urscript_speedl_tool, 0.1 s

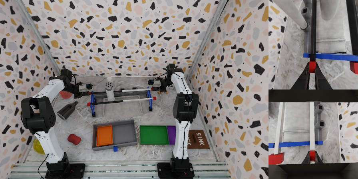R 150 735 623, -60 78 18, -10 -30 95, 12. L -313 736 576, 53 79 31, 12 29 -95, 12. Camera 873, 1 77 64, 100 -1 0

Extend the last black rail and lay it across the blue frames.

speedl(in_tool([0.013, 0.002, -0.005, -0.02, 0.09, 0.04]), a=5) # right
rq_move(255) # right
speedl(in_tool([0.006, -0.005, -0.008, 0.00, 0.00, 0.00]), a=5) # left
rq_move(254) # left
